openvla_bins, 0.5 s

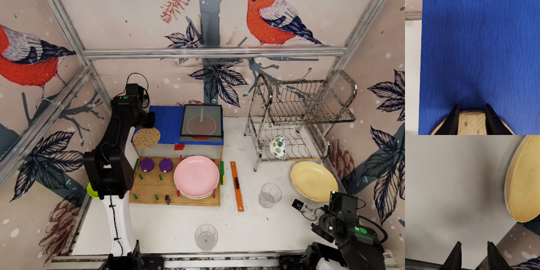R 444 319 682, 29 28 91, 53 -84 9, 27. L -252 -47 846, 2 24 97, 100 0 -2, 30. Camera 797, -1 -64 -77

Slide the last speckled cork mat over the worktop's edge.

128 128 128 128 128 128 80 128 137 131 121 128 128 84
